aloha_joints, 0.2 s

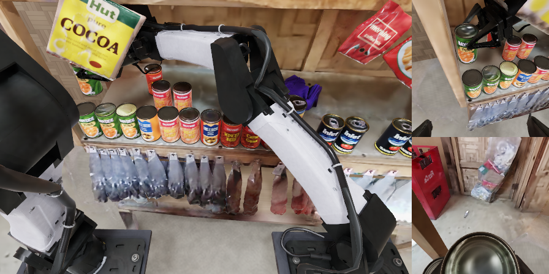R joints 44 153 139 -14 -49 -21, 398 324 168, -10 95 -30, 99 10 -1, 54. L joints 70 68 54 -72 62 85, 203 355 222, 84 -26 -48, -29 -96 1, 86. Camera -129 12 494, 67 1 -74, 2 -100 0
[1.229, 1.191, 0.939, -1.255, 1.079, 1.486, 0.93, 0.764, 2.673, 2.432, -0.249, -0.849, -0.371, 0.59]

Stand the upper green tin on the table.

[1.229, 1.191, 0.939, -1.255, 1.079, 1.486, 0.94, 0.754, 2.655, 2.324, -0.128, -0.684, -0.288, 0.46]
